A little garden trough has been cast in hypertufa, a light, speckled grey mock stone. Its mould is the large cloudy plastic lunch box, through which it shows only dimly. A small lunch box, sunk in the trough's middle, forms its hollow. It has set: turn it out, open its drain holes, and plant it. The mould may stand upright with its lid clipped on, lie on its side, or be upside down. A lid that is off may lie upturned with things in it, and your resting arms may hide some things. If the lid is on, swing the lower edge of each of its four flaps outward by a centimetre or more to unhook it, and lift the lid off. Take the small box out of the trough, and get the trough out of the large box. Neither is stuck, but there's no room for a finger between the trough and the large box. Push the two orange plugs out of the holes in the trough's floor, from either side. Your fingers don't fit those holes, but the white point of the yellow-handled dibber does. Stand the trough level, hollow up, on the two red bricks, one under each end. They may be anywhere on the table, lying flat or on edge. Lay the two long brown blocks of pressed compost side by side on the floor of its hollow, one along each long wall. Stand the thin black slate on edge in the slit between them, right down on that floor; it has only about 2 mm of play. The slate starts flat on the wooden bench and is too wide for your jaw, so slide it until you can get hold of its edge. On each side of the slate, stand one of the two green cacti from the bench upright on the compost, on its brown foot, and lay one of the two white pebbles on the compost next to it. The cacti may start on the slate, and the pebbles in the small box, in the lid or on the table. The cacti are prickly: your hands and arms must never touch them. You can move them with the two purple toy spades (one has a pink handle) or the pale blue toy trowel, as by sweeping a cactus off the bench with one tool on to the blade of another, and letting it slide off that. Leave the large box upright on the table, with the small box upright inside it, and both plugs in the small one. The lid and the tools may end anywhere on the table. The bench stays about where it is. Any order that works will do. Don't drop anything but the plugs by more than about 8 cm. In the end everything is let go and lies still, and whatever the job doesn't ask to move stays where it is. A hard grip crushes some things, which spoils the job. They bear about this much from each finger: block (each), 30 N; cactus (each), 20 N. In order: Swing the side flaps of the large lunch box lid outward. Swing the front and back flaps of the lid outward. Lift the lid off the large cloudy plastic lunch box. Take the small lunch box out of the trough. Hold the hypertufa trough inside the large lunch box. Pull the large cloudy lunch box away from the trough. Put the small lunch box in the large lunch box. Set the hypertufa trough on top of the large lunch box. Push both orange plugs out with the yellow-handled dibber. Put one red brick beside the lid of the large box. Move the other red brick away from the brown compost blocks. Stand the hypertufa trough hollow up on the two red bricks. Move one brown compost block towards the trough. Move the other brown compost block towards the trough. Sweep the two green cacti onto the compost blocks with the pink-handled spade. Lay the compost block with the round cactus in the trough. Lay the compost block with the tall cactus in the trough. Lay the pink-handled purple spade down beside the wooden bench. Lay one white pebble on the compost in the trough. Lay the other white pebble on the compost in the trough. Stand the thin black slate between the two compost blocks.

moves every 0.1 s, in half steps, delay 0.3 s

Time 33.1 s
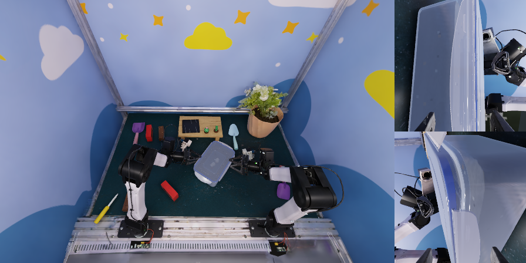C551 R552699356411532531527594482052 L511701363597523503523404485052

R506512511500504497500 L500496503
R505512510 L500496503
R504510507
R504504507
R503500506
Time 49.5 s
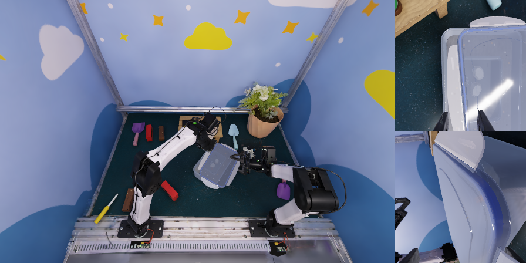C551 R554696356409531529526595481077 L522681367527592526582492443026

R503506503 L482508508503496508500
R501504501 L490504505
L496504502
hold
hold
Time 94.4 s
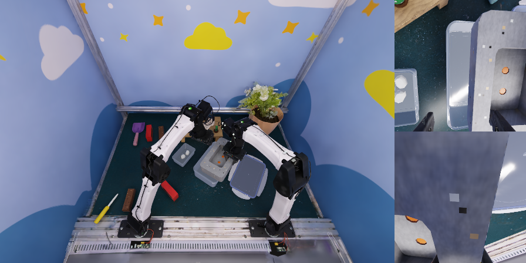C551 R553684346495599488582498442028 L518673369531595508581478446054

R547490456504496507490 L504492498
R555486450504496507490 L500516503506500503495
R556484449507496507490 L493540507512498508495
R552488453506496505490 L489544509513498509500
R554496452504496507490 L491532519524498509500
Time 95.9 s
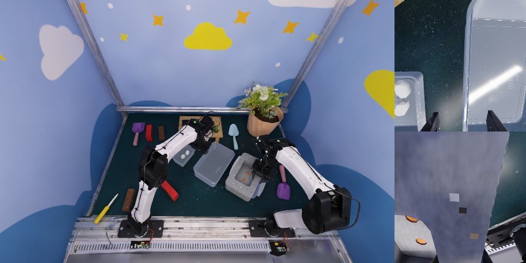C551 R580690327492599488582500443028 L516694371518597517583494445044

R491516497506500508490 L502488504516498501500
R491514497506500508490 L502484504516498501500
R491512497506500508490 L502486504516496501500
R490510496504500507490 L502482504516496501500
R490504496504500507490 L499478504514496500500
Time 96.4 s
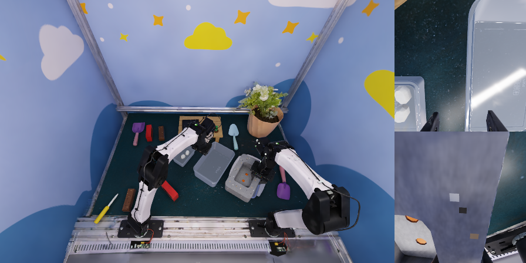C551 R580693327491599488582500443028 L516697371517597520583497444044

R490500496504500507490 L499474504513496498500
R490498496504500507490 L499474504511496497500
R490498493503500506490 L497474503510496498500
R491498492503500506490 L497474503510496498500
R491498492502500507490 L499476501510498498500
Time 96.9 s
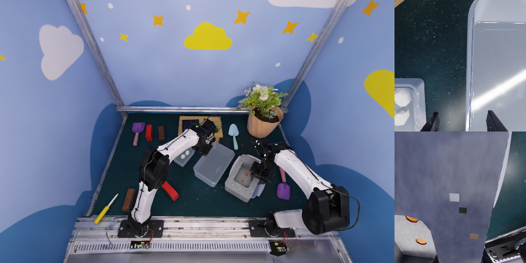C551 R580695328491599489582501443028 L517698371516596522583499444044

R493498493502500507490 L500486503507498498500
R493496496
R494498497 L501506501
L500508500
L499508499
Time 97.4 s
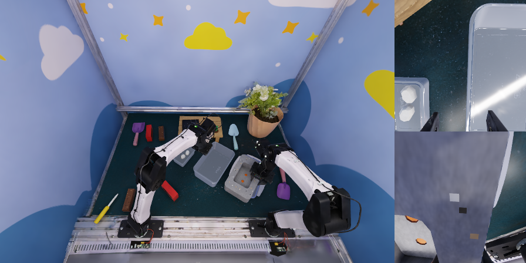C551 R579695327489599490582504443028 L516694371517595527584501445044

L499506499
L500506500
hold
hold
hold
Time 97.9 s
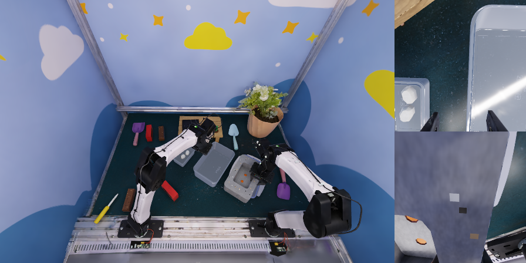C551 R579695327488599490582504443028 L516694371516595527584501446044

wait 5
L504518496
L510530493499502501500
L510532493
L510532493499502501494
L508530497500502500494
L506532497
L506526497
L507524498500500500494
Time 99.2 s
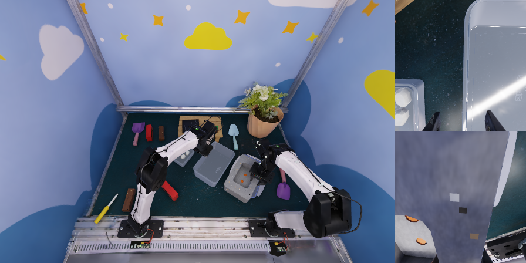C551 R579695327488599490582504443028 L517698370516595527583501444038

L506524500500500500494
L503528500499500501495
L501530499
L501524499
L500518497
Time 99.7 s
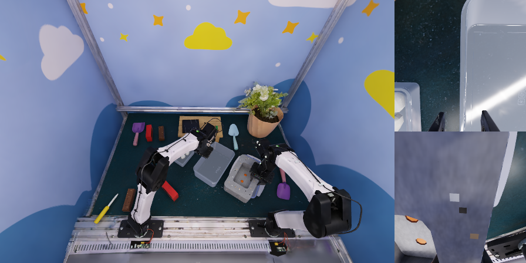C551 R579695327488599490582504443028 L518701370517595527583501444032

L500512497500500500494
L500510497500500500494
L500508497500500500488
L501504499500500500488
L501504499500500500489
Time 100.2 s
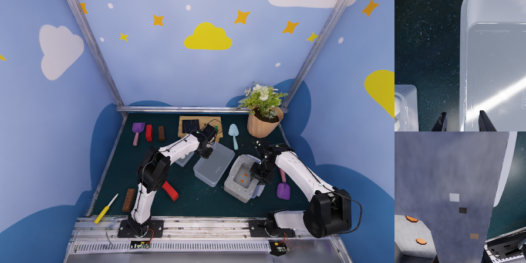C551 R579695327488599490582504443028 L518704370516595526583501444026

L500502497499500501492
L500502497499498501493
L499502499499498501495
L499502499499498501495
L499502499499500501495
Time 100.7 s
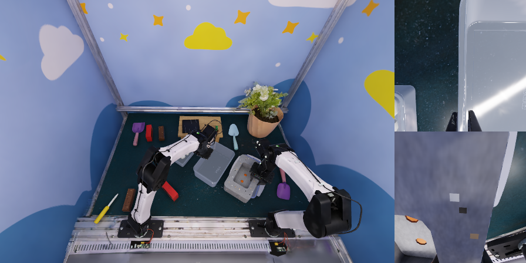C551 R579695327488599490582504443028 L518704370517595527583501444007

L499502499499500501495
L499502499499500501504
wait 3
L491466497500498500500
L484430493
L461400486500484500500
L441378478501472499500
L423382474505464494500
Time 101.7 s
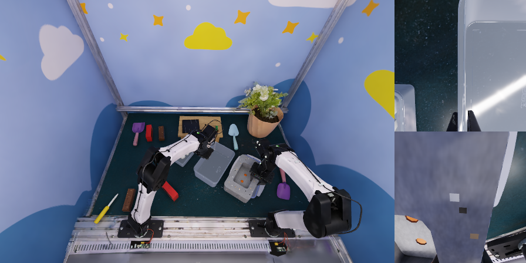C551 R579695327488599490582504443028 L518702369516595526583501444006

L414390477510462490500
L419414487510466490500
L410442487505466491500
L413458487504468493500
L413462484504468493500
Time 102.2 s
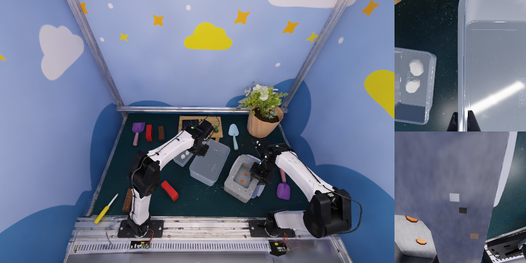C551 R579695327488599490582504443028 L506687364510596527591502459006

L410454487508468491500
L411452490511470491500
L408456490511470491500
L408462490510470493500
L408466490510470493500
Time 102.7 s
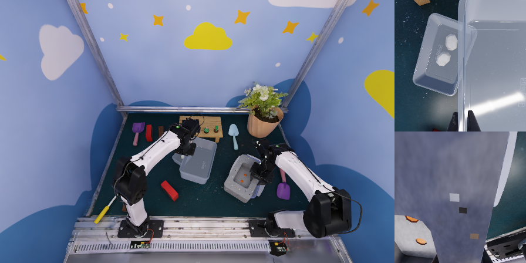C551 R579695327488599490582504443028 L490685361504596527597502477006

L406470489510472493500
L433472492510480493500
L436474492510480493500
L433478492510480493500
L416482487510476493500
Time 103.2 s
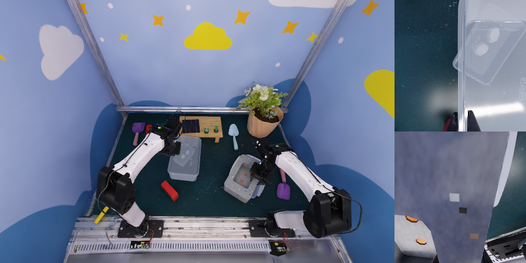C551 R579695327488599490582504443028 L471682359499596528600502497006

L435478494511482494500
L440480493513482493500
L438484493513482493500
L423490488511480494500
L412492491513476493500
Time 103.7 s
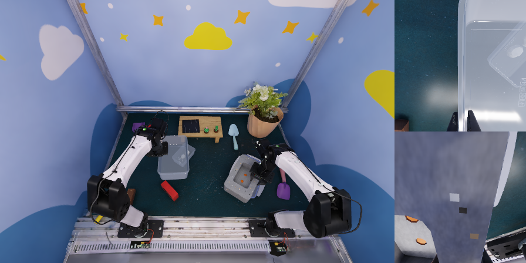C551 R579695327488599490582504443028 L458682357495596527599502511006

L416494496514476494500
L428496498514480494500
L431502498515478495500
L431506498517476494500
L443502499518480495500
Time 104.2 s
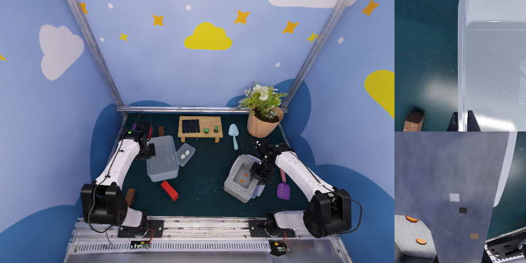C551 R579695327488599490582504443028 L440685353490597524596503529006

L452516504518480495500
L462526508520480497500
L465534508518480498500
L472520512518482498500
L478512520521488498500
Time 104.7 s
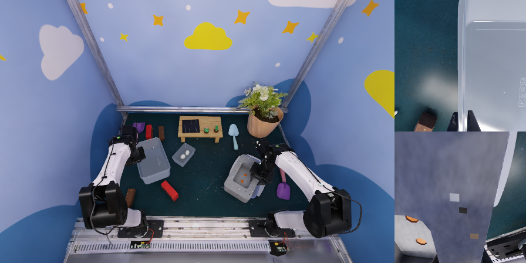C551 R579695327488599490582504443028 L428692350487597521590502544006

L482510522520492499500
L484514517518494498500
L488512516516494498500
L489504517516496498500
L492502517516498498500
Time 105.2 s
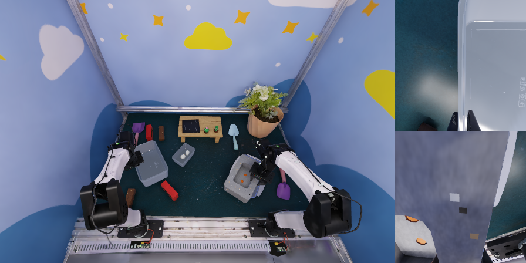C551 R579695327488599490582504443028 L425700349486596522586501550006

L493506516514498500500
L495510514513498498500
L496510513513498498500
L496510510510498498500
L496506507508498497500
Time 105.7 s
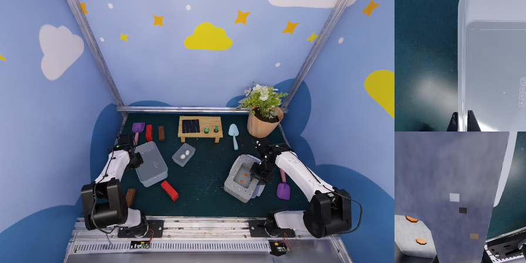C551 R579695327488599490582504443028 L424702350486596525586500551006

L496504504506498497500
L497502503506498497531
L497502500504498498531
L497500500504498498518
L497500500506498497500
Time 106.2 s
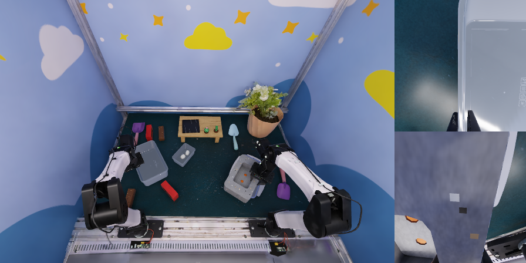C551 R579695327488599490582504443028 L424703351486595526586499551018

L496498502506498497500
L497496503
L500492506
L502492504
L501492501
